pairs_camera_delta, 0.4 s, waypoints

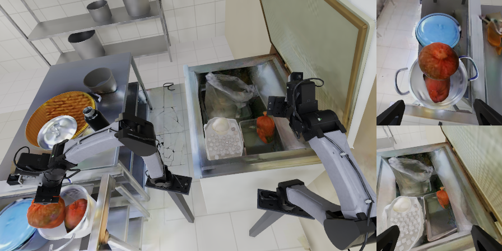R 356 -84 708, 23 -34 91, 97 8 -22, 92. L -522 239 716, -59 59 56, -21 -77 60, 91. Camera 1222, -13 -58 -80

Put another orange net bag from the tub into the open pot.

R: position x=+0 y=+0 z=+0 | L: position x=+4 y=+1 z=+3 rotation rx=+0.3 ry=+0.9 rz=-0.7 grip=+1
